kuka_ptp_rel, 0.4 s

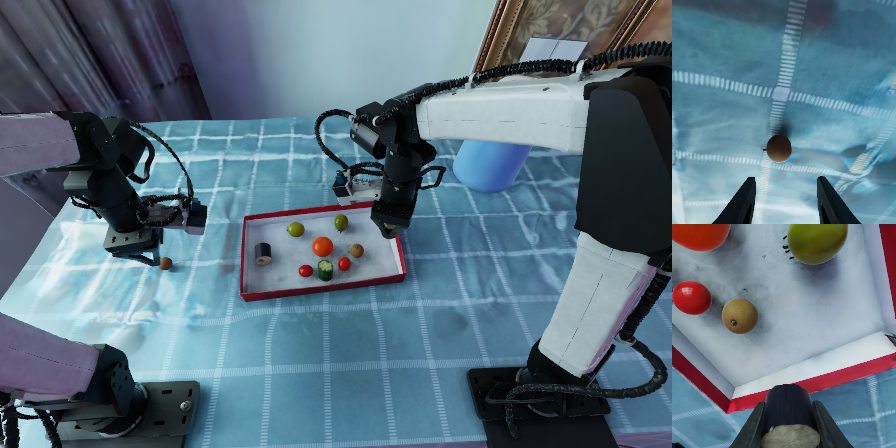R joints 34 109 82 -64 0 -34, 283 -116 72, -3 -2 -100, 93 -37 -2, 33. L joints 2 89 57 -60 0 82, 245 320 68, -3 -1 -100, -98 -19 3, 44. Camera -73 9 551, 61 -3 -80, -4 -100 1

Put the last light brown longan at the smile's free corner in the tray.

R: PTP_REL {A1 0.53, A2 0.85, A3 0.84, A4 -0.27, A5 0.00, A6 0.19}
R: GRIP(28.7)
L: PTP_REL {A1 0.89, A2 0.24, A3 -0.23, A4 0.34, A5 0.04, A6 1.05}
L: GRIP(43.1)
